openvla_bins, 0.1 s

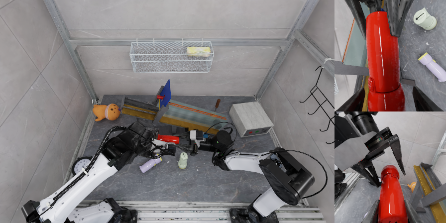R 36 122 720, -99 -13 -7, 9 -89 44, 36. L -51 117 717, 33 -1 94, -15 99 7, 72. Camera 896, 0 -63 -77

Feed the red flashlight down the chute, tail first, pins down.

128 128 128 128 128 128 0 128 128 128 128 128 128 197
